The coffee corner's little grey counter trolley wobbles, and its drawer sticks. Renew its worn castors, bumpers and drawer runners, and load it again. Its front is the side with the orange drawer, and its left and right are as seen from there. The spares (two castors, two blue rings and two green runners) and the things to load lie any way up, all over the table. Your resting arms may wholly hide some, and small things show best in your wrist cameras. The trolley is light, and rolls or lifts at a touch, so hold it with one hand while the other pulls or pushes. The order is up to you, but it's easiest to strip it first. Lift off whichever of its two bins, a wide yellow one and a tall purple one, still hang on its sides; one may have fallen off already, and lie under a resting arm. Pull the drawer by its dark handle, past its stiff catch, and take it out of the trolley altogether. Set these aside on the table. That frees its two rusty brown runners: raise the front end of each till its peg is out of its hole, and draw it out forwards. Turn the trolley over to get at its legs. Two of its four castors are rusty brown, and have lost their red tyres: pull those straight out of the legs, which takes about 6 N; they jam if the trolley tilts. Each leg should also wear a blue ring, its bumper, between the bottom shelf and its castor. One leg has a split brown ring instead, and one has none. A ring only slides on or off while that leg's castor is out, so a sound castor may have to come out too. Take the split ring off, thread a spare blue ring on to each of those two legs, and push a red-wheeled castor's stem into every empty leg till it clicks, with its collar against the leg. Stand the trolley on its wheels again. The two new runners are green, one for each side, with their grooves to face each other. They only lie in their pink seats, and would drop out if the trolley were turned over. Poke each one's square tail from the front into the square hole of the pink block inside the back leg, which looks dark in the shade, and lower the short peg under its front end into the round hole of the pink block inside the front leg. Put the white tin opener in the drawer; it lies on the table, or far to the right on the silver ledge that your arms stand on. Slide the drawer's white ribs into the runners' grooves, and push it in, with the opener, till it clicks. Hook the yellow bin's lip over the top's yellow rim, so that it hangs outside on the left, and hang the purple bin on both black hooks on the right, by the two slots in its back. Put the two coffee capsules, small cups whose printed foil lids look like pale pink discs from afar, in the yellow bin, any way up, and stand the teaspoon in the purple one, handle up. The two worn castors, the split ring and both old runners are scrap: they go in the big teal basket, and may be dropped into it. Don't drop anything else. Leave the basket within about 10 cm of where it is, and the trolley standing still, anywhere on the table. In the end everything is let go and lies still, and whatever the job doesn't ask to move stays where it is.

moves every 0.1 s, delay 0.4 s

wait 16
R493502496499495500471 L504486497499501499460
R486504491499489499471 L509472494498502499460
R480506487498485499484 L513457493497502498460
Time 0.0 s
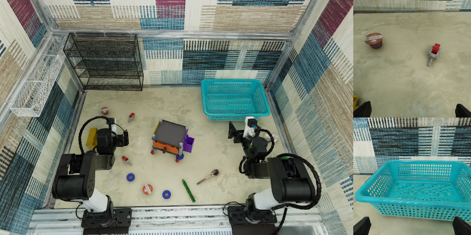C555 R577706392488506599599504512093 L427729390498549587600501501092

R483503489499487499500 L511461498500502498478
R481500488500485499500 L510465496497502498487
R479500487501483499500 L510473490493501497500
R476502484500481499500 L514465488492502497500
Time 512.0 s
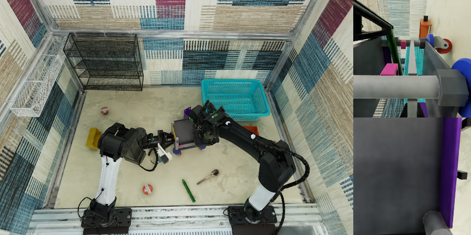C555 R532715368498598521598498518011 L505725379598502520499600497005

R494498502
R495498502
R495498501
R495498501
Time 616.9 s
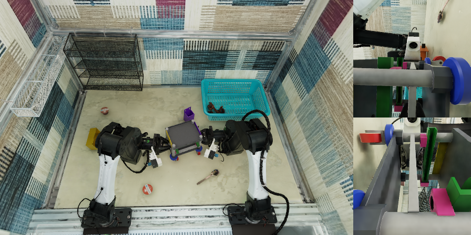C555 R520725381400500493500400501006 L500725369600500495500600498006

hold
hold
hold
hold
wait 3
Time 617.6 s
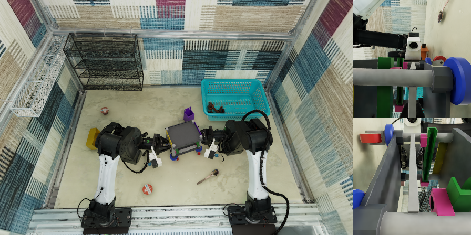C555 R520725380400500493500400501006 L500725369600500495500600498006

hold
R500500500500500500515
R500500500500500500515
R500499500500500500512
R500495500505500500500
R500495501506500500500
R500495501506500501500
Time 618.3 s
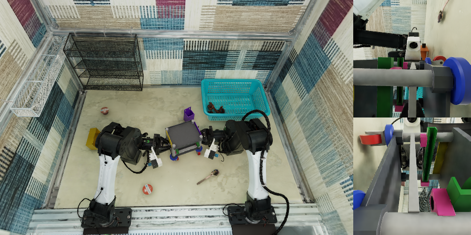C555 R520727380400500493499400506018 L500725368600500495500600498006

R500495500505500501500
R500496500504500501500
R500496500504500501500
R500496500504500501500
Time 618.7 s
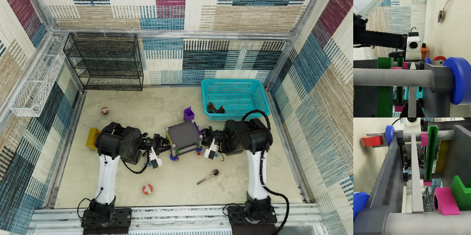C555 R520727380400501493499400506018 L500725369600500496500600499006

R500497500
hold
hold
hold
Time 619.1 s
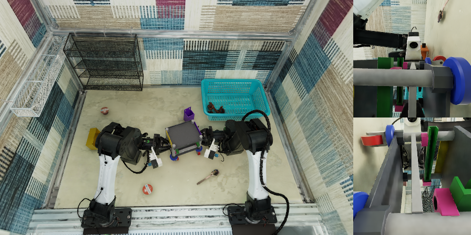C555 R520726380400500493499400503019 L500725369600500496500600499006

hold
hold
hold
hold
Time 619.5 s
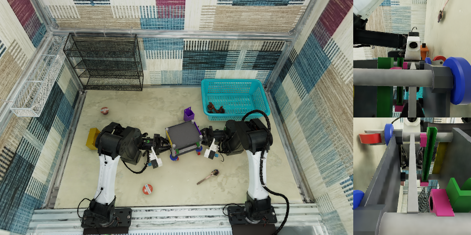C555 R520725380400500493500400501019 L500725369600500496500600499006

hold
hold
R500501500
R500502500
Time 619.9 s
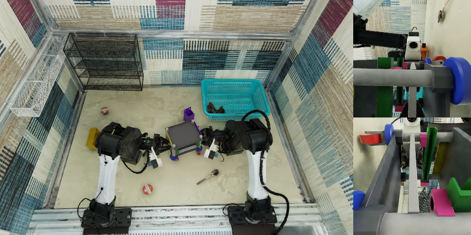C555 R520726380400500493500400502019 L500725369600500496500600499006

R505502505500502499500
R511501509500504499500
R514500512501505500500
R516498513501506500500
R513497511502505500500
R510497509502503500500
R508497508502503500500
R508497509502503500500
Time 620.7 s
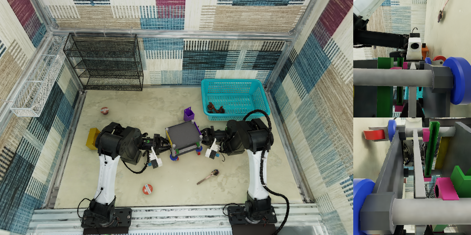C555 R524727383400500497500400503019 L500725369600500496500600499006

R509497509502503500500
R509497509502503500500
R508497509502503500500
R505497507
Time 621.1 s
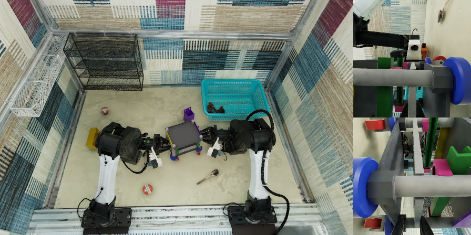C555 R526727385400500500500400503019 L500725369600500496500600499006

R502497506
R501497505
R501497505
R501497505
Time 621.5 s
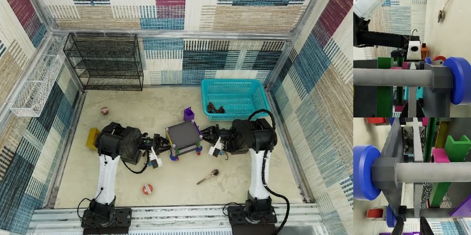C555 R529727386400500503500400503019 L500725369600500496500600499006

R501497505
R501497504
R501498503
R501499501
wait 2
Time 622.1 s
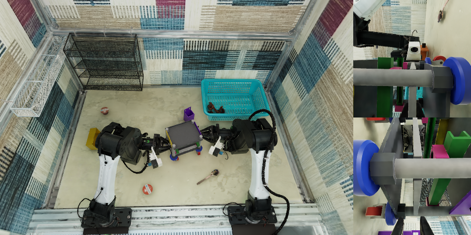C555 R529726387400500503500400502019 L500725369600500496500600498006

hold
hold
hold
hold
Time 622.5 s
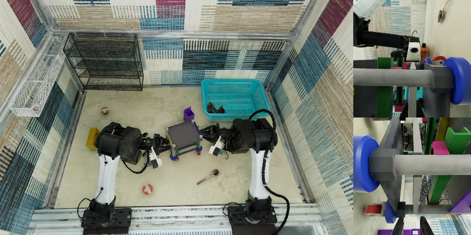C555 R529726387400500504500400502019 L500725369600500496500600498006

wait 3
R506487499494504500511
R513476497487509500511
R519467495481513500507
R520464495478515501500
R520474496476516502500
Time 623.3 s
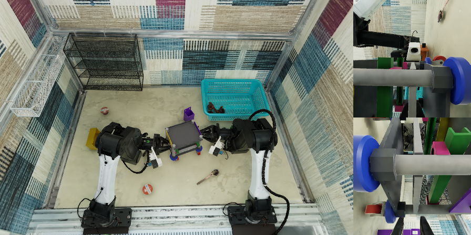C555 R529726387400501504500400502024 L500725369600500496500600498006

R519485495472517502500
R520494495471517503500
R520496495471517503500
R520500495472517503500
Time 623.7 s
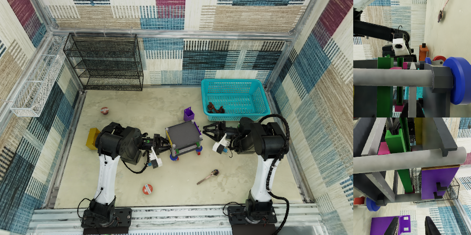C555 R536714386402502518501401516030 L500725369600500496500600498006

R521503494472517504500
R521506494473518504500
R521507494473518505500
R520508493473518505500
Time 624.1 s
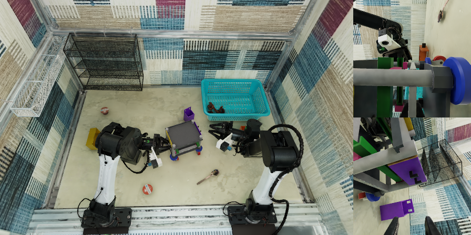C555 R542711385406506535508408538030 L500725369600500496500600498006

R521509493474518505500
R521511492474519506500
R521513492474519506500
R521514492474519507500
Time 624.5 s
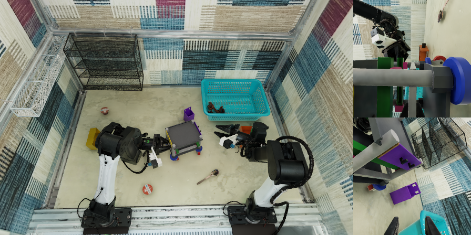C555 R549711384414513549519418555030 L500725369600500496500600498006

R522514492474519507500
R522515491475520507500
R521517490475520507500
R521517489475520508500
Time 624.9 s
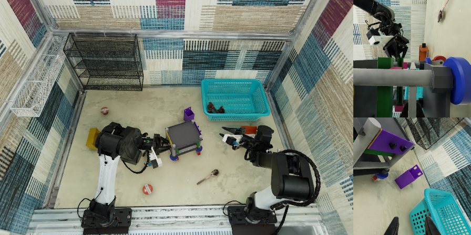C555 R556712382424522561533432566030 L500725369600500496500600498006

R522518490476521508500
R522518489477521508500
R522518489477522508500
R522518489478522508500
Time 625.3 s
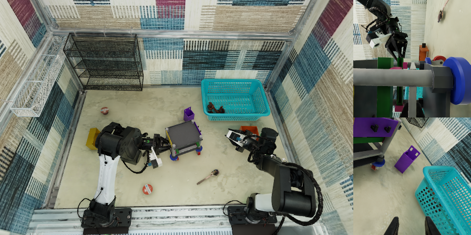C555 R563714381436532570549448570030 L500725369600500496500600498006

R523518489478523508500
R523517490479523508500
R524515491481523507500
R524511492482523507500
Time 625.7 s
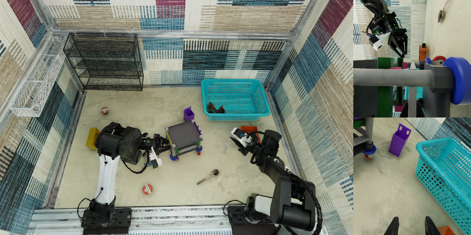C555 R570717378449543574566464566030 L500725369600500496500600498006

R525508494484524506500
R525505496485524506500
R525504497486525505500
R526505496487525505500
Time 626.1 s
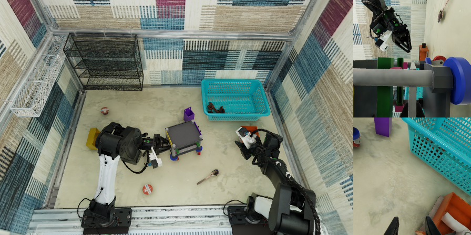C555 R577723375463557574581481555030 L500725369600500496500600498006

R526504496487526504500
R526504496489525504500
R523502498490522503500
R520502498492519503500
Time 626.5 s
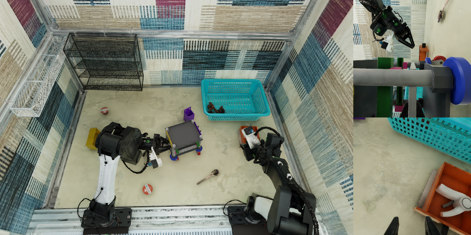C555 R584726372478568570592492537030 L500725369600500496500600498005

R513501500495513502500
R511500501496511502500
R510500502497510502500
R511499503497511501500
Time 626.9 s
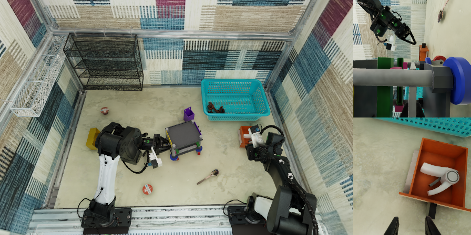C555 R591728370491576564598497517030 L500725369600500496500600498005

R511498503498511501500
R511498503498511501500
R508498504498509501500
R506497505500506501500
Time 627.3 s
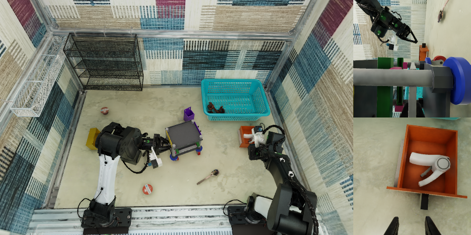C555 R594730369497580560600499507030 L500725369600500496500600498005

R504496505501503501500
R502495506
R501495506
R500495507
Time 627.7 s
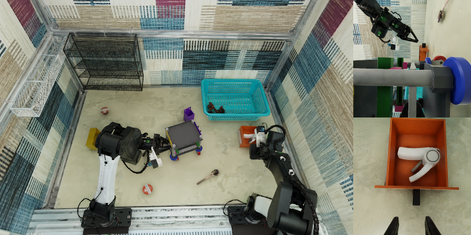C555 R596731368502582557600499499030 L500725369600500496500600498005

R500495506
R500496505
R500497504
R500498503
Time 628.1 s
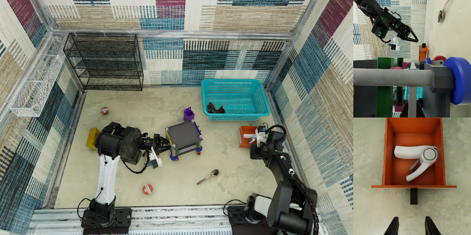C555 R597730368502582557600499498030 L500725369600500496500600498005

R499498503
R499499502
R499499502
hold
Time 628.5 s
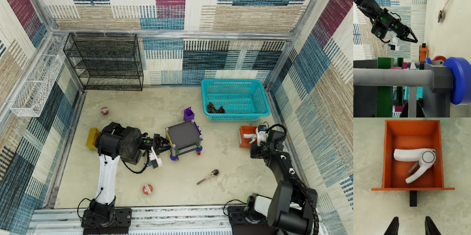C555 R597730369502582557600499497030 L500725369600500496500600498005

hold
hold
hold
R499508503
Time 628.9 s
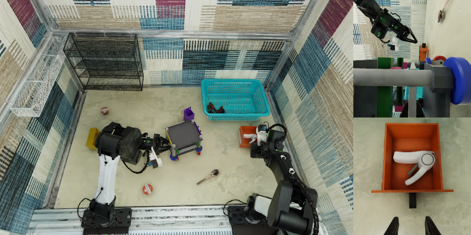C555 R597730369502581558600499497030 L500725369600500496500600498005

R499515506
R500521507499499500500
R499523505
R498521502
R497518501
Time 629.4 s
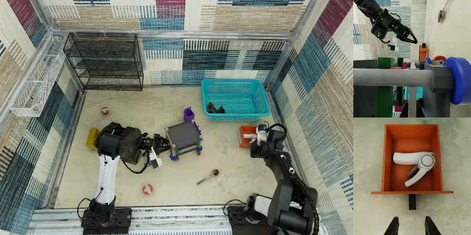C555 R598731371502581558600499497030 L500725369600500496500600498005

R497515501
R497514501
R497515500
R497515499
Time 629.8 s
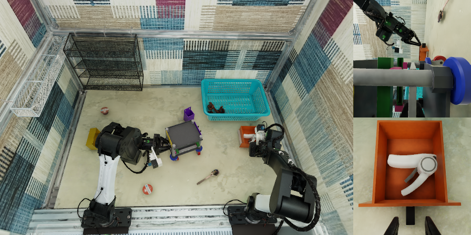C555 R598736373502581558600499497030 L500725369600500496500600498005

R497515498
R497513497
R497510496
R497509494
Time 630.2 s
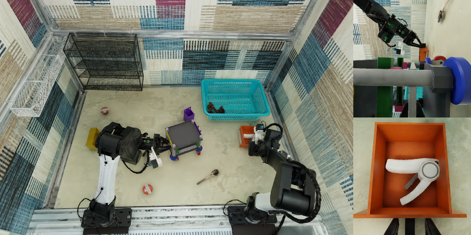C555 R598738376502581559600499498030 L500725369600500496500600498005

R497508493
R498509493
R498509493
R498508493
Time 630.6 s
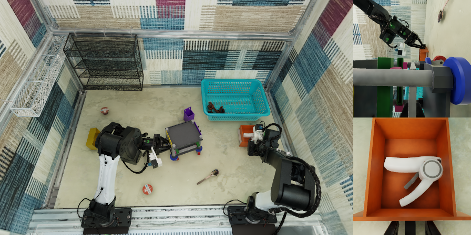C555 R598739377502581559600500498030 L500725369600500496500600498005

R499505495
R500503497
R501501499
hold
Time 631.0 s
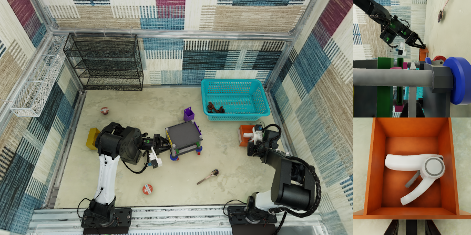C555 R597740376501581559600500498030 L500725369600500496500600498005

hold
hold
hold
R500501499499499500470
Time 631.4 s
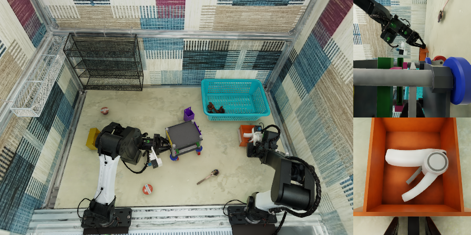C555 R597741375502581558600499498030 L500725369600500496500600498005

R500501499499499500470
R500500499500499500488
R500500499500499500490
R500500499500499500490
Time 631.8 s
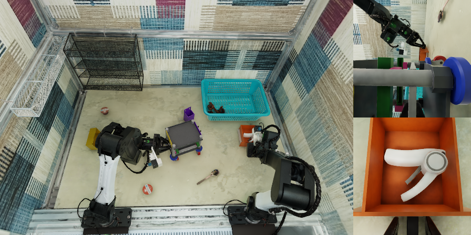C555 R598741375502581558600499498012 L500725369600500496500600498005

R500500499500499500490
hold
hold
hold
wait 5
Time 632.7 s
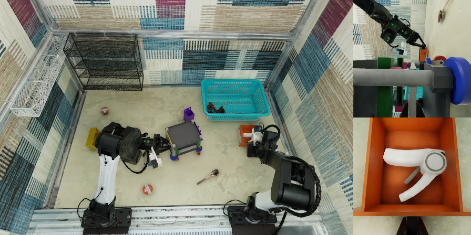C555 R598741375502581558600499498011 L500725369600500496500600498005

R498501499
hold
hold
hold
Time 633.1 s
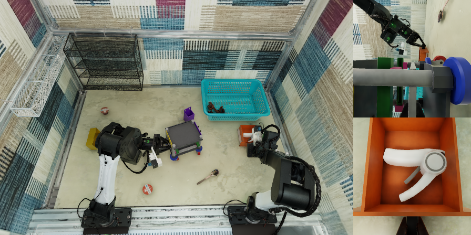C555 R597741375502581558600499499011 L500725369600500496500600498005

R500489499
R500477499
R496467495
R493458496501499499490
R487457492503497498490
R480461487503496497490
R476467481503495497490
R477471477502496496490
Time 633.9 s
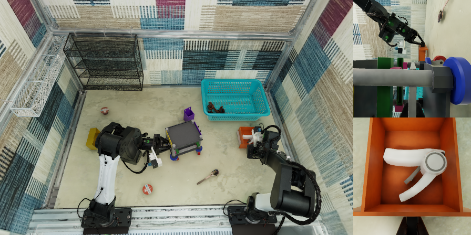C555 R596737371500584554600500500011 L500725369600500496500600498005

R478476474502498495490
R479480473501499495490
R480482471501500494490
R482481472502501494490
